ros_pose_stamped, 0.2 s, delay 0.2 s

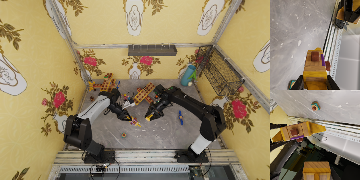R 191 -18 211, -40 68 -61, -42 -73 -54, 30. L 201 104 184, -25 -70 -67, -77 -27 58, 31. Camera -141 58 882, 65 1 -76, 0 -100 -2
right_pose: {position: {x: 0.1907, y: -0.0183, z: 0.2115}, orientation: {x: -0.889, y: 0.128, z: 0.275, w: 0.343}}
right_gripper: {position: 0.0303}
left_pose: {position: {x: 0.2011, y: 0.1045, z: 0.1845}, orientation: {x: 0.794, y: -0.451, z: 0.069, w: 0.402}}
left_gripper: {position: 0.0307}

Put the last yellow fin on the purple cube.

right_pose: {position: {x: 0.1905, y: -0.0178, z: 0.2087}, orientation: {x: -0.889, y: 0.129, z: 0.279, w: 0.338}}
right_gripper: {position: 0.0000}
left_pose: {position: {x: 0.1785, y: 0.0653, z: 0.1931}, orientation: {x: 0.719, y: -0.515, z: 0.059, w: 0.462}}
left_gripper: {position: 0.0000}
